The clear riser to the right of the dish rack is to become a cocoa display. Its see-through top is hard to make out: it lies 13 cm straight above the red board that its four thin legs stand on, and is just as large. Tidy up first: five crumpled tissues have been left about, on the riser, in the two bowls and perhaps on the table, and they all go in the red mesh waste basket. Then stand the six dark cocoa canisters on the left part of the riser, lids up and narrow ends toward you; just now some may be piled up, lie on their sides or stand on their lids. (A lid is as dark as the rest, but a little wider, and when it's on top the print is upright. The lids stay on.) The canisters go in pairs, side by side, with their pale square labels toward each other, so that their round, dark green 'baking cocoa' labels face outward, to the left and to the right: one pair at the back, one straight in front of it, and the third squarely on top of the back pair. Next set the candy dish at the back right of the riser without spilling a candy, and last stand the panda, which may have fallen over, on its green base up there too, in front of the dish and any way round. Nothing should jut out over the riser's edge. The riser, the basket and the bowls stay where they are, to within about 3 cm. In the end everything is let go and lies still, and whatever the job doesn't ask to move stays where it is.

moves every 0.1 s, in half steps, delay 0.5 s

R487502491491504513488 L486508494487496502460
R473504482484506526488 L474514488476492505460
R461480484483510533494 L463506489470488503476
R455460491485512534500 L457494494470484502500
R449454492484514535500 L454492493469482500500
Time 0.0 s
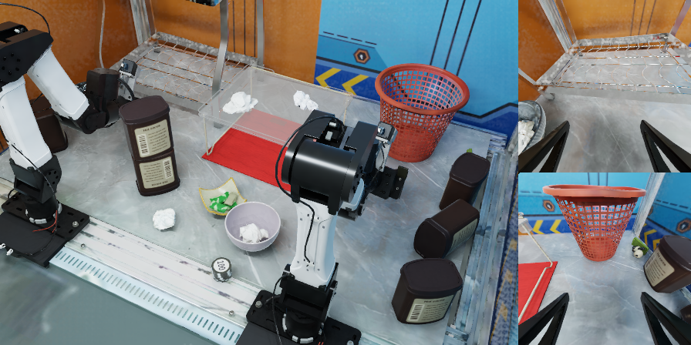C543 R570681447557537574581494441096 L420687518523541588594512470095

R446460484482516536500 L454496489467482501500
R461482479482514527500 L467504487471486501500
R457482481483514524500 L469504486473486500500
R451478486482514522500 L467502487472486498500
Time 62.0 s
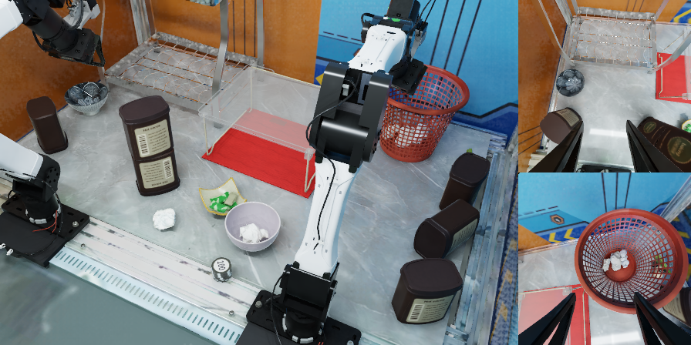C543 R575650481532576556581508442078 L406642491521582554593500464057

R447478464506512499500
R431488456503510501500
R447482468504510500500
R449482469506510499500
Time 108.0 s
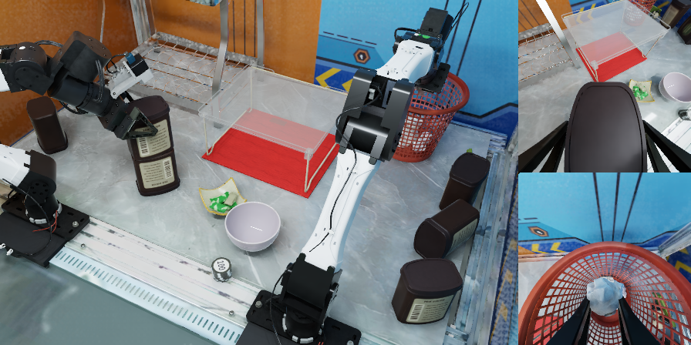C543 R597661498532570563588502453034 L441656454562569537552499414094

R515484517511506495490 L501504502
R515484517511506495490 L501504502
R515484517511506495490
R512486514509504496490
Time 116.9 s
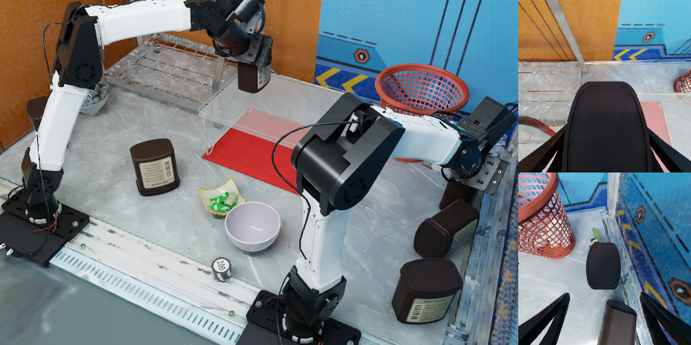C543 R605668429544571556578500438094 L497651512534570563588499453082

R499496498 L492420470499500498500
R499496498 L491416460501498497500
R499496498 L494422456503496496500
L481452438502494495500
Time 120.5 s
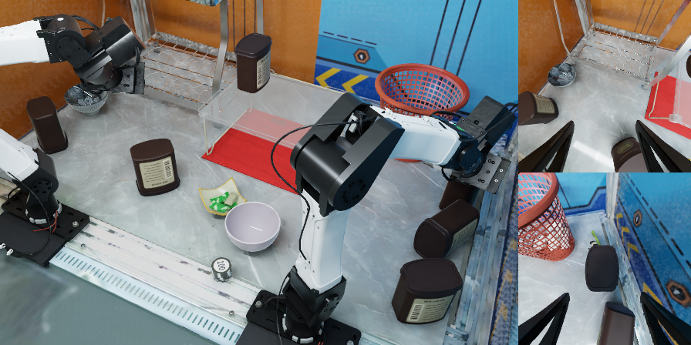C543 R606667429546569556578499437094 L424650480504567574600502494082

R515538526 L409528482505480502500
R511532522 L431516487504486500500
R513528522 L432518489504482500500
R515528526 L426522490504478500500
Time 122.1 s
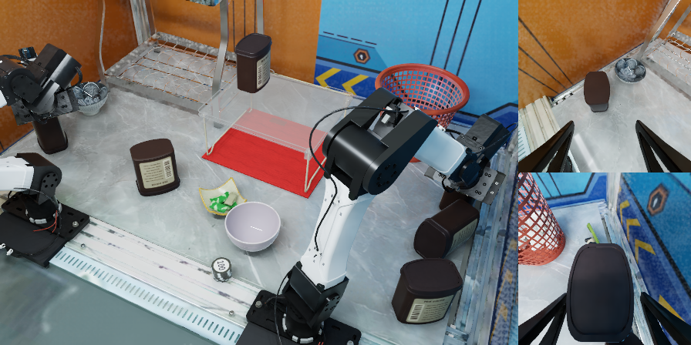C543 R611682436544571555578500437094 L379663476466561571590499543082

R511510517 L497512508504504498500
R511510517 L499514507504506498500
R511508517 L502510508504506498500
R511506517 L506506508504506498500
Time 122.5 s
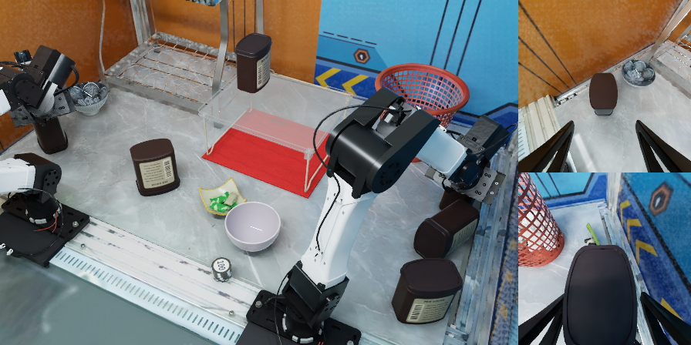C543 R612683437545570555578500437094 L375665477462561570588499548082

R509504518 L511504508505508497500
R509502518 L510504506503508496500
R509502518 L509504505503508496500
R508504516 L509502505503508496500
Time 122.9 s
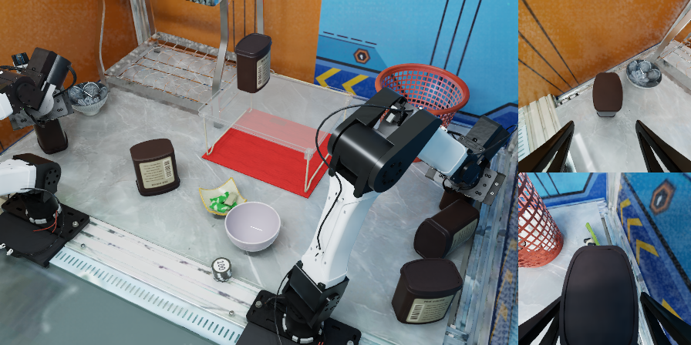C543 R612684437544571555578500437094 L373667477460561568586500550082

R510504515 L512502505504508498500
R510504515 L512502505505508497500
R510504515 L509500505505508497500
R508504516 L509500505505506497500
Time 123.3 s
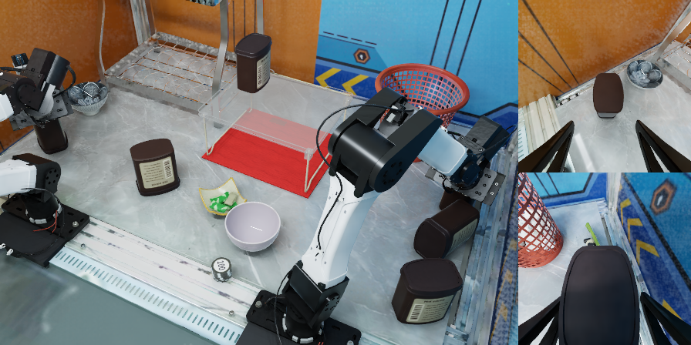C543 R612684438544571555578500437094 L373667477460561569586500550082

R510504515 L511502504504508498500
R506502513 L509502505504506498500
R505500511 L509502505504506498500
R505500511 L509502505504506498500
R507500510 L509502505504506498500
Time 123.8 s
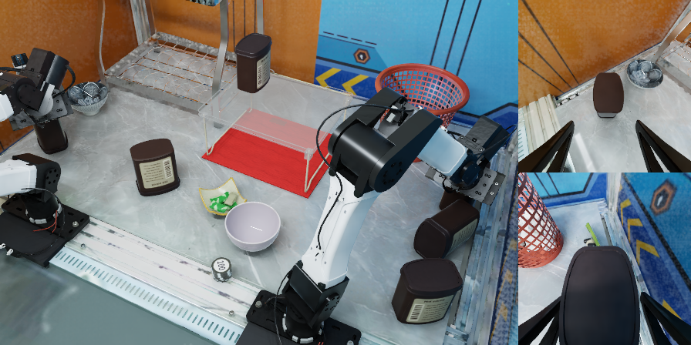C543 R613684438545571555578500437094 L373667477460561569587500550082

R505500511 L509502505504506498500
R505500511 L509502505504506498500
R505500511 L508502503504506498500
R505500511 L506502504504506498500
R507500510 L506502504504506498500
R504500509 L508502503504506498500
R503502505 L509502505504506498500
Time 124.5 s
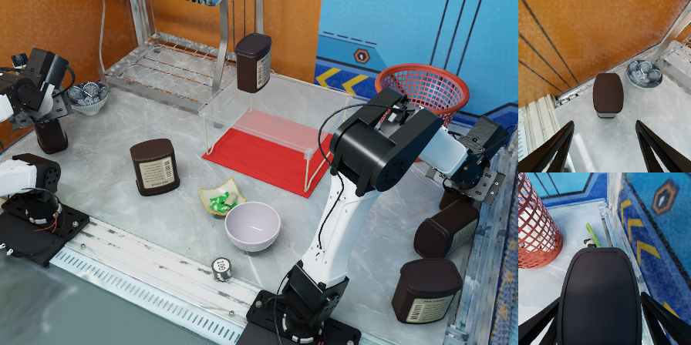C543 R613685438544571555578500438094 L373667478461561569587500550082

L508502503504506498500
L506500504
L508500503
L508500503
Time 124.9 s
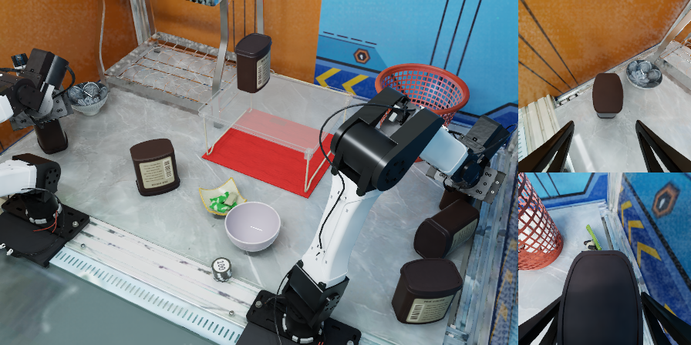C543 R613684439545570556578499438094 L373667478461561569587500550082

L508500503
L506500504
L506500504
L506500504
L508500503
L508500503
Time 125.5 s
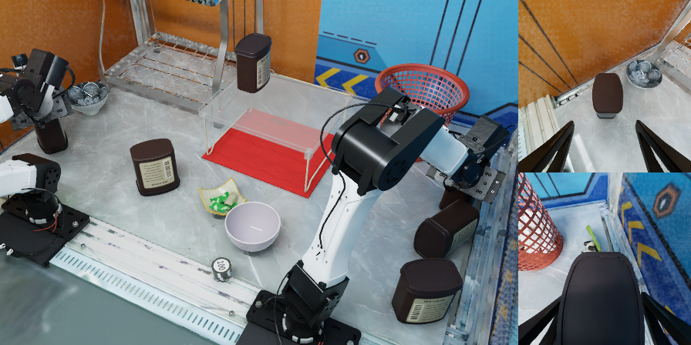C543 R614685440545570556578499438094 L373667478461561569587499550082

L508500503
R500498500500500500460 L505500502501504497513
R500498500500500500460 L505500502501504497513
R502498499500500500460 L508500503501504497507
R501498497500500500460 L508500503502506499500
R501498497500500500460 L508500503
R501498497500500500460 L505500502
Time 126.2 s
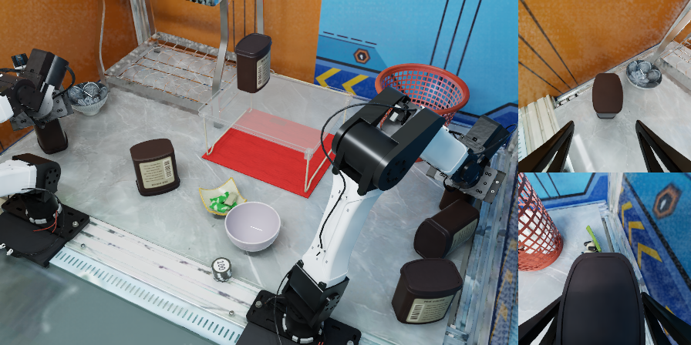C543 R614685440545570556578499438077 L373667478461561569587499550088

R500470496500502500490 L505500502
R499442494501504502490 L508500503
R492416502503506501490 L508500503504506498500
R485390510507506496490 L508500503
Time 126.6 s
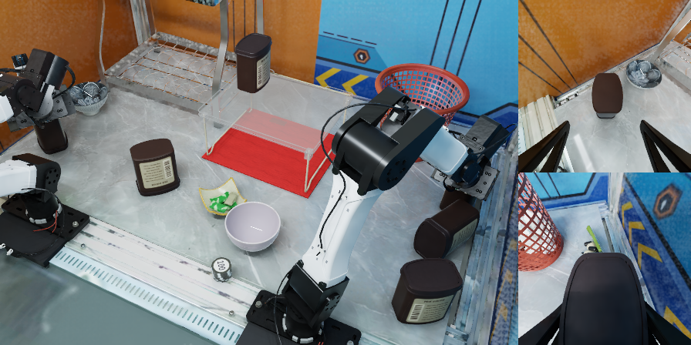C543 R614685440545570556578499438072 L373667478461561569587499549094

R480366519511506490490 L505500502
R486380518514504487490 L505500502
R478384518514504487490 L505500502
R463396511511506490490 L508500503
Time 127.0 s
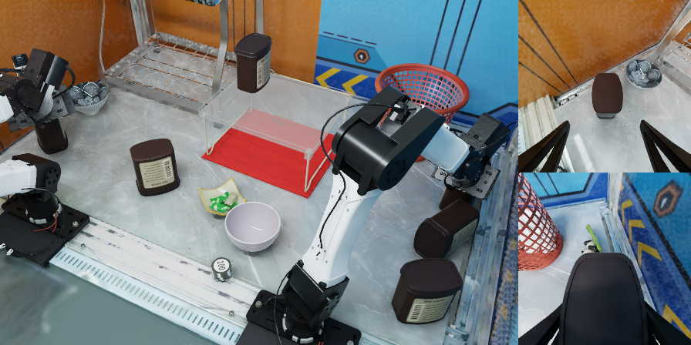C543 R613684439543572554578500437072 L373667478461561569587499549094

R451394513510506493490 L508502503
R441388516511504490490 L506502504
R437386513513502489490 L505502502
R435392508513502489490 L505502502
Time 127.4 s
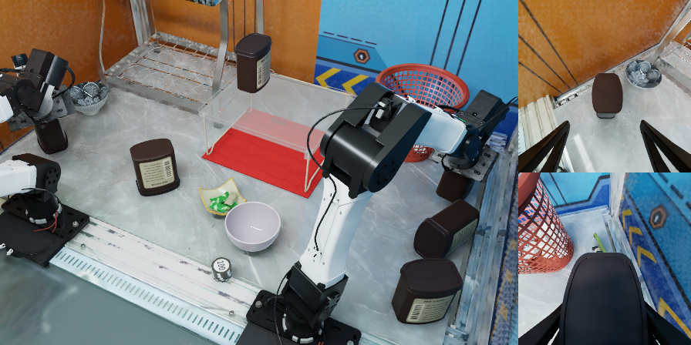C543 R610673442544572554577501436072 L373667478461560570587499549094

R432402507510502493490 L508502503
R429408510510502493490 L508502503
R429412510510500493490 L508502503
R430414517510500493490 L505502502
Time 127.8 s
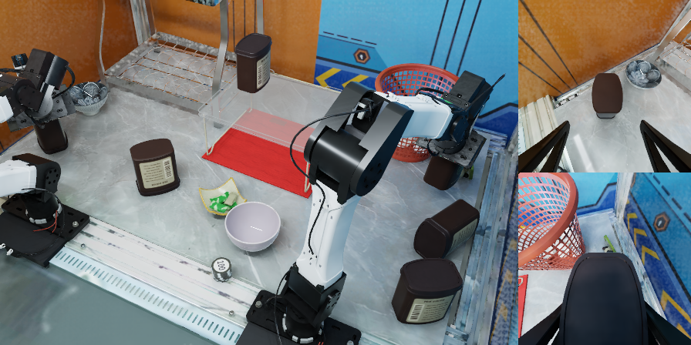C543 R599665445543573553577501436072 L373667478461560570587499549094

R432412520510500493490 L505502502
R436410525512500492490 L505500502
R436412529512498492490 L509500505
R439414530513498494490 L509498505
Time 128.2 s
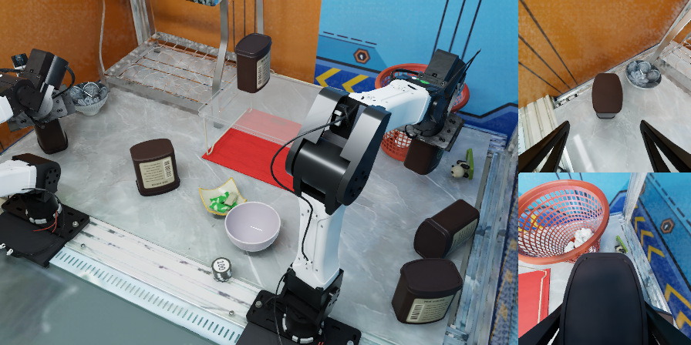C543 R588658447542573554578502437072 L373667478461560570587499549094

R440416532514498493490 L507498505
R442422535513500494490 L506500508
R442430540513500494490 L508502512503504496500
R445436543511500495490 L510504515503504496500
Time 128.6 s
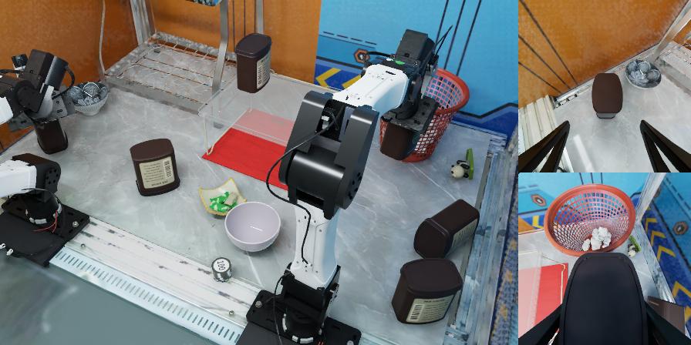C543 R576652452539574555581502441072 L373667478461560570587499549094

R447446546509500496490 L507512519
R448452548506502495490 L503516521504504498500
R450452547508502494490 L503518523
R448452548509502496490 L503516525504506498500
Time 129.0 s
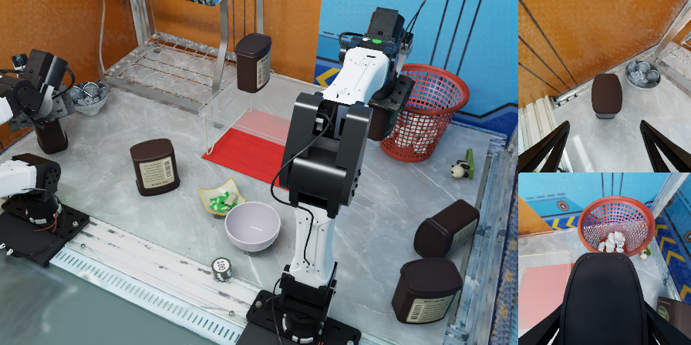C543 R563644459536572559584502445072 L373667478462560570587498549094

R450452547511504495490 L502512528504506498500
R452452548511504495490 L501514529504506498500
R450454549511504495490 L501514529504506500500
R450458549511506495490 L502514530506506499500
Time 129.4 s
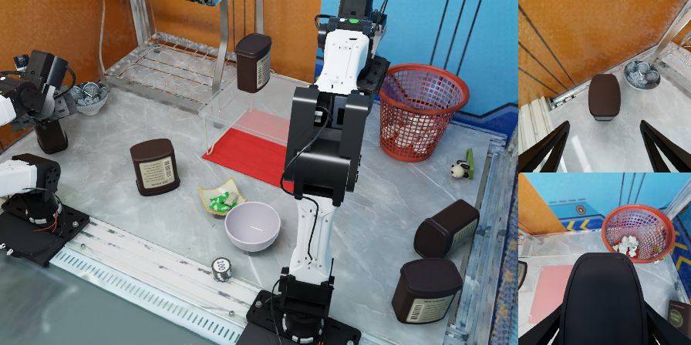C543 R552639468534572561586502450072 L373669480462560570587498549094

R450460549511506495490 L500512531506506499500
R451464551513508494490 L497510530506506499500
R452468552513508496490 L497508530506506499500
R457470552513510496490 L499508530508506498500
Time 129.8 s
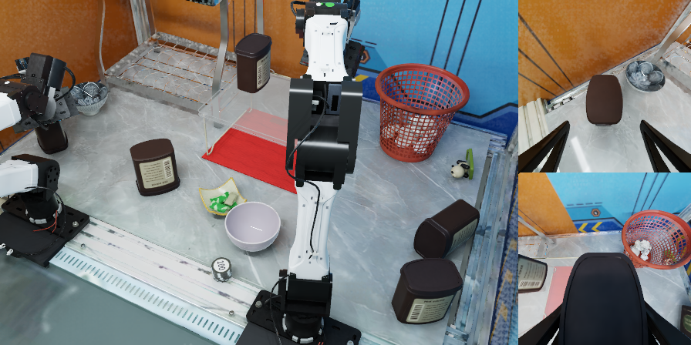C543 R541636477532572562588502453072 L372672483461560570587498549094

R458476554515510495490 L497510530506506499500
R460482555516510497490 L497512530506506499500
R467484547516510497490 L496508529506506499500
R480498541516510497490 L498508528506506499500
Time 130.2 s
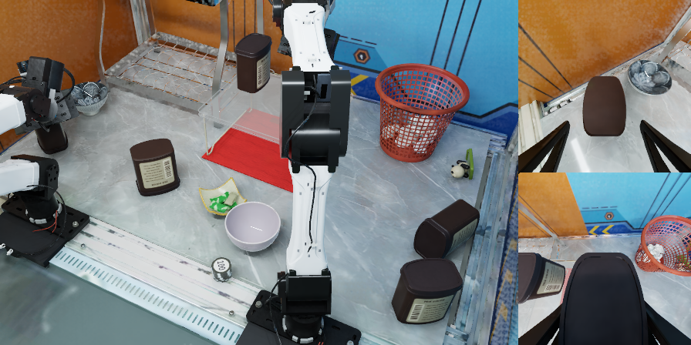C543 R529635486531571564589502454072 L370676486461560570587499550094

R489506537518510496490 L496508529508506498500
R502494526518510496490 L500504522506506499500
R507500523515510495490 L499506521506506499500
R508506521513508496490 L500502522506506499500
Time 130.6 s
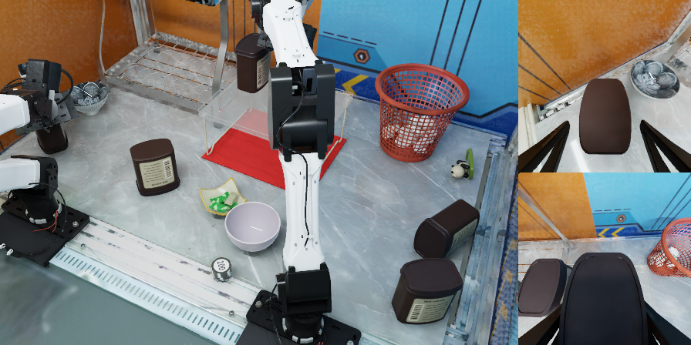C543 R519637496531569565589503455072 L369679488460560569586499550094

R510510515511506495490 L496508520504504500500
R509512513509506496490 L497510517
R509506509507504496490 L500504513
R508498507507504496490 L501498511506504499500
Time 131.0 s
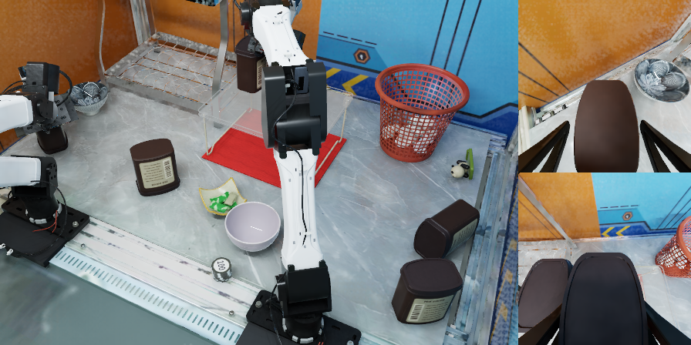C543 R515642500531569566589504454072 L367682491460560569587499550094

R506496504505504496490 L503494510506502499500
R506492504505504496490 L504494507
R507496501503504496490 L504494507
R506496499 L504494507
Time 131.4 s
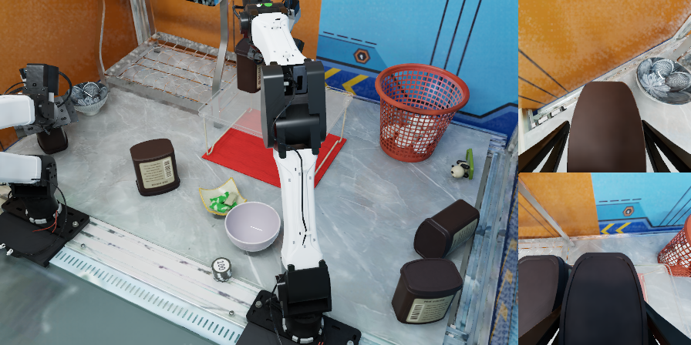C543 R515648501532570564588503453072 L366684492460561568587500550094

R508498498501504497490 L503494505
R507500496 L504494507
R507498496 L504492507
R507498496 L503494505
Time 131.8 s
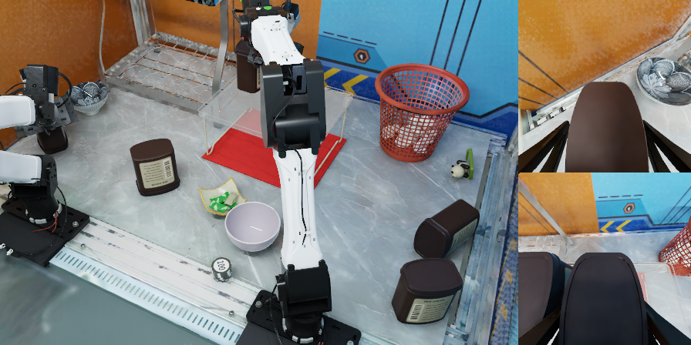C543 R515650501532570563588502453072 L366684492460561569587500550094

R507498496 L503492505
R507500496 L504494507
R507500496 L503494505
R507498496 L503494505
R507498496 L503494505
R507500496 L503494505
R507498496 L503494505
R507498496 L503494505
R507500496 L503494505
R507500496 L503494505
R507500496 L503496505
R507498496 L503498505
R507498496 L504500503
R507498496
R507498496
R507498496
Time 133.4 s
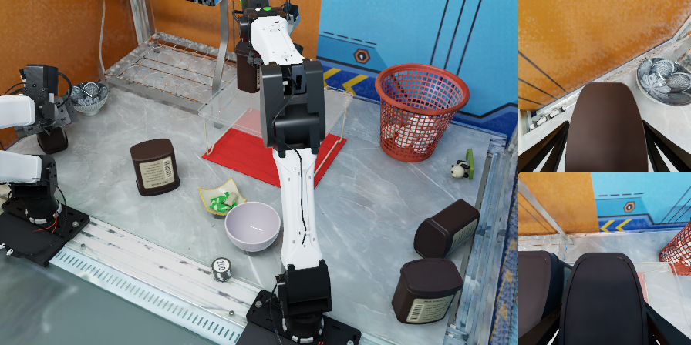C543 R515651501532571563588502453072 L366684493460560569587500550094

R507500496
R507498496
R507498496
R506498495
R506498495
R506498495
R506500495
